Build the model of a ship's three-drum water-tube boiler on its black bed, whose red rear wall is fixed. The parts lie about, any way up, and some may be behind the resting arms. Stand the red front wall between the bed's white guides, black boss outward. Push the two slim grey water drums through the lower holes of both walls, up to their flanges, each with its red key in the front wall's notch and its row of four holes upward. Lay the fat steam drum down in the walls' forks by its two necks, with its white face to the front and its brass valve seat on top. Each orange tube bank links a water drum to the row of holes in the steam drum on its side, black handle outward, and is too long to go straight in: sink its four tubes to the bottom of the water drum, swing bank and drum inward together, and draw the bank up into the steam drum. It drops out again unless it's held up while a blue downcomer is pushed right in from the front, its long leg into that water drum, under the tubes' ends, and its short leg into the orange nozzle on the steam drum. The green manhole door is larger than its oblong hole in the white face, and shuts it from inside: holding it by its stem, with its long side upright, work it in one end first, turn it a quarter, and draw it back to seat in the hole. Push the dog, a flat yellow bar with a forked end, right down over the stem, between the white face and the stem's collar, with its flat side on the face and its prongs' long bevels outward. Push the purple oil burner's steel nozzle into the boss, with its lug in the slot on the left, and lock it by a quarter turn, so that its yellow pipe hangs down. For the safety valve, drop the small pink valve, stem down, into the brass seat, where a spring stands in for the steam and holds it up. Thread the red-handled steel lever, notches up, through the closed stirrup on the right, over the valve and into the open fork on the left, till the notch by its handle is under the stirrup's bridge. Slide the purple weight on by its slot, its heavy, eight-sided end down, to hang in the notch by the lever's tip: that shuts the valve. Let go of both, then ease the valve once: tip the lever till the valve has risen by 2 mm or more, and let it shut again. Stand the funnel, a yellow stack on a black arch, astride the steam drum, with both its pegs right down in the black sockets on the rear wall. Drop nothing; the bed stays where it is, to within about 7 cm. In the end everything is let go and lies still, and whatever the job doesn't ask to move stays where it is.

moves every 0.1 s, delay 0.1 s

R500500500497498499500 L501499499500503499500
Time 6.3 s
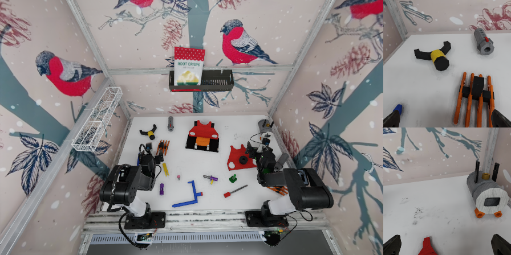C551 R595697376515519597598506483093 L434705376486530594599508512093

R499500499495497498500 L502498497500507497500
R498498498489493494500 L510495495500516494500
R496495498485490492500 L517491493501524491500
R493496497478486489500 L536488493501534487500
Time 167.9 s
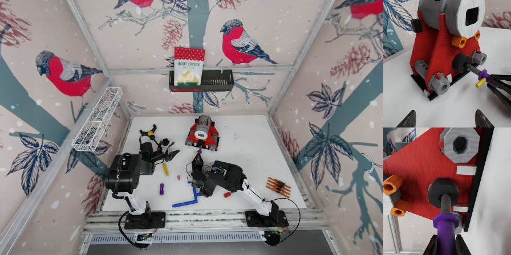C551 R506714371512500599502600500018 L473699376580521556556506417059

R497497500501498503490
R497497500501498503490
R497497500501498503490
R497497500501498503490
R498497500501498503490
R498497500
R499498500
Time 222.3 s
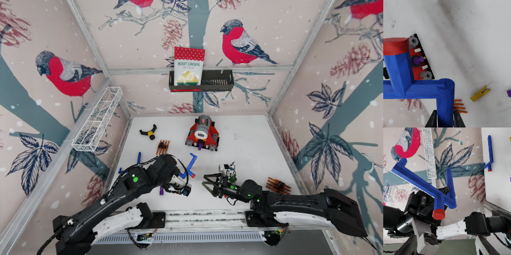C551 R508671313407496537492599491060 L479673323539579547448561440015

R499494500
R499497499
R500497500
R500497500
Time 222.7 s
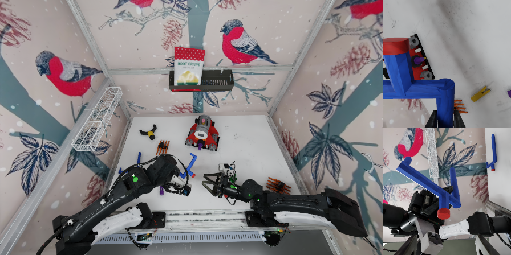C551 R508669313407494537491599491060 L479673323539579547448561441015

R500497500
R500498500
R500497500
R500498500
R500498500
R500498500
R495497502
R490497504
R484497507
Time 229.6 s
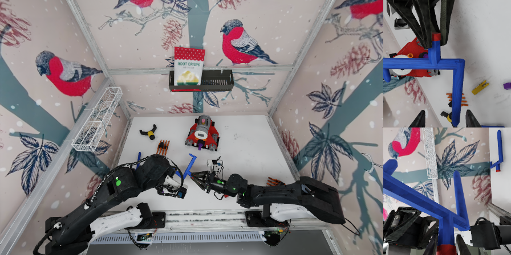C551 R495669317407496536492599491018 L476660317542577548453564439040

R503510506493526491490 L486493507483459493500
R495532515492535487490 L484496514482453491500
R491552525491543484490 L481499519482450490500
R487571533494547482490 L479504526483448490500
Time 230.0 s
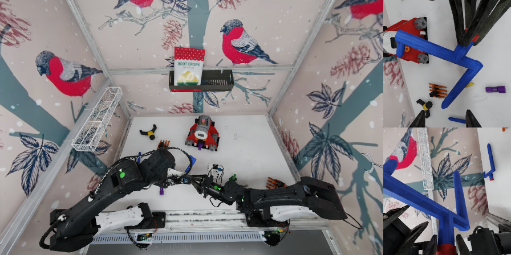C551 R491671316415505552498599488018 L475656320531582549484555418040

R490573536497547483490 L479507529485448489500
R491563537503546486490 L481511533487448489505
R491556536506545488490 L482514536488448488505
R494549534511544488490 L483514540490448488506
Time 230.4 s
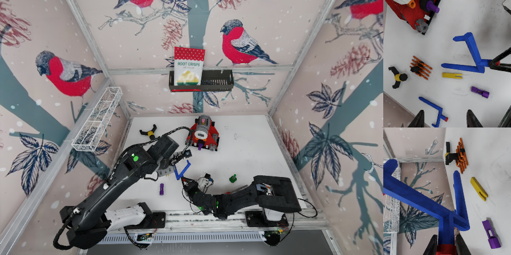C551 R482693324440521577513598483018 L471658330515587548528543414042

R500547531514543486490 L484516543492448487500
R511534528516538486490 L486519547494449487505
R520521526516533486490 L486521549496448487500
R528509528512524489490 L486523552499448488506
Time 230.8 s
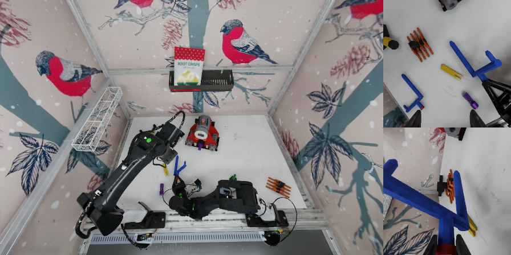C551 R474709334477516596519598488018 L466665346497591541576528442049

R528501532508517492490 L486524553500447489500
R525499528505511495490 L485526553502446490505
R520502521503508496490 L483527553503445492500
R515507509502505495490 L482529550504445493506
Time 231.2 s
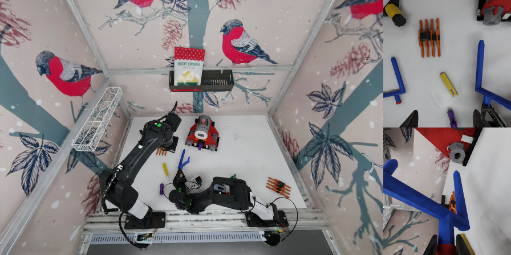C551 R479708344492509599521598492018 L464674363487593534598518487055

R513511502501503494490 L481530547504445494505
R511513498500502494490 L480531543505444496500
R512515498500503494490 L479532539505444497500
R511515498500503494490 L478533533505444499500
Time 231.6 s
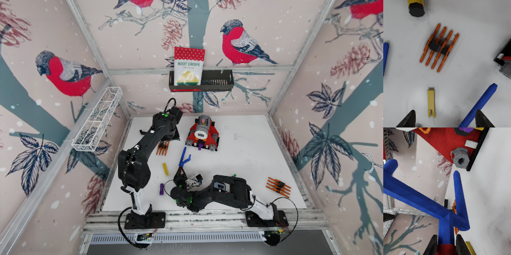C551 R479707346493508599520598493018 L462684380478594528591510539060

R511515498500503494490 L476534526505443500500
R511515498500503494490 L476534517504444502500
R511515498500503494490 L476534509504445503500
R511515498500503494490 L477530501503450504500
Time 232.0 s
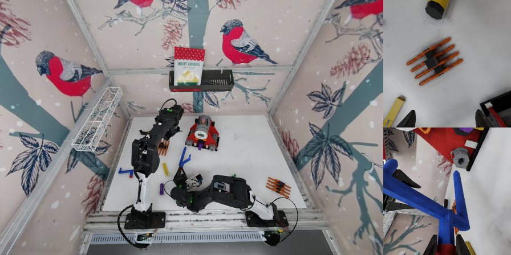C551 R479707346493508599520598494018 L459694393470593521559501581060

R511515498500503494490 L478527494502454505500
R511515498500503494490 L475528491499468506500
R512515498500503494490 L473532490497480506500
R512514498500503494490 L473530489495489506500
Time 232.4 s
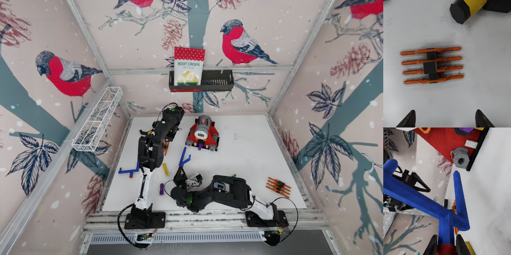C551 R479707346493508599520598494018 L457702396465593514523494597060

R512515498500503494490 L476528490495494506500
R512515498499503494490 L482517492496497505500
R512515498499503494490 L486510492496499505500
R512515498499503494490 L488506491495499505500
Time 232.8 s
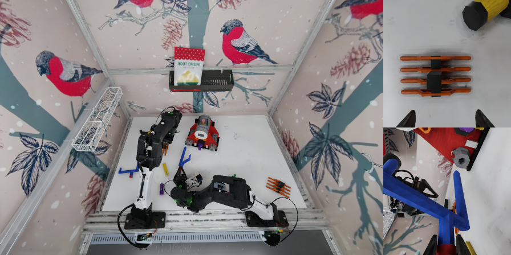C551 R479707346493508599520598494018 L453708396464593511517495598060

R511514498500503494490 L487504490495499505500
R511514498500503494490 L487504488494499505500
R511513498500503494490 L487504488494499505500
R511514498500503494490 L487504488494499506500
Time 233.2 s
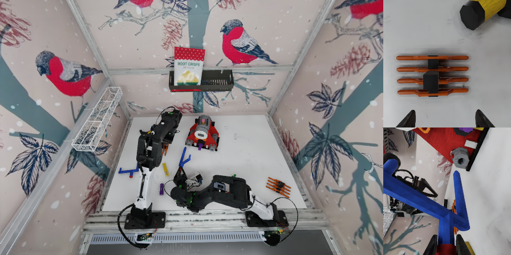C551 R479707346493508599520598494018 L453709397464593512516493598060

R511514498500503494490 L487504488494499506500
R511514498500503495490 L487504488494500506500
R511514498500503495490 L487504488493500505500
R512514498500503494490 L487504487493500505500
R512514498500503494490 L487504487493500505500
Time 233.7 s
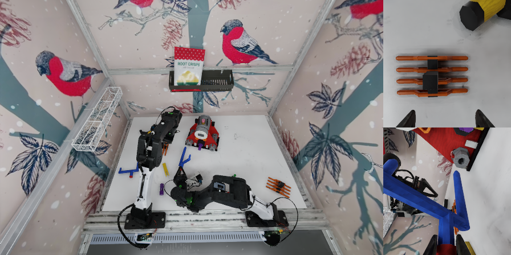C551 R479707346493508599520598494018 L453709397464592512516493598060

R512515498500503494490 L487504487493500505500
R512515498499503494490 L487504487493500505500
R512515498499503494490 L487504487493500505500
R512515498499503494490 L488504487493500505500
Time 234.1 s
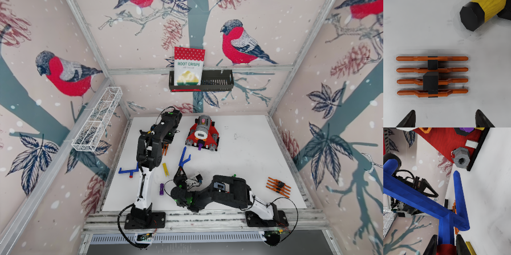C551 R479707346493508599520598494018 L453709396463592512516494599060

R511514498500503494490 L491503489494500504500
R511514498500503495490 L495502493496500503500
R511514498500503495490 L497502496497501502500
R511514498500503494490 L498502497
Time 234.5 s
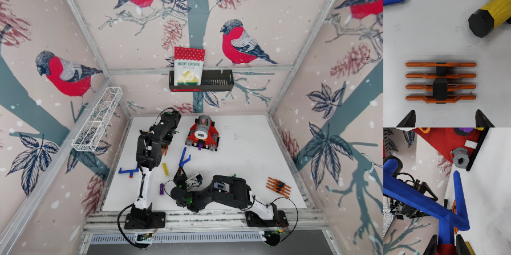C551 R479707346493508599520598494018 L450709394461592508515498599060

R512514498500503494490 L499503497
R512514498500503494490 L499503497
R511514498500503494490 L499503497
R512515498499503494490 L499503497
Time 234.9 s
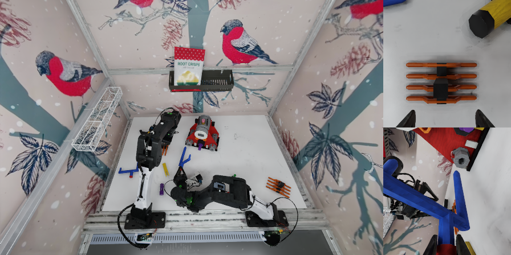C551 R479707346493508599520598494018 L450709394460591508516498599060

R512515498499503494490 L499503497
R512515498499503494490 L495509497
R511514498500503495490 L492515498
R511513498500503495490 L490520500
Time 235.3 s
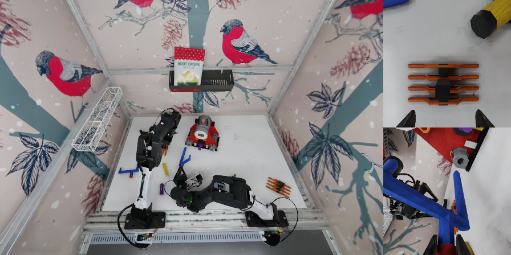C551 R479707346493508599521598493018 L450710393459591507516500599060

R511513499500503495490 L489519505
R511514498500503494490 L491517508503500500500
R511514498500503494490 L493516509504500500500
R511514498500503494490 L495514510504500500500
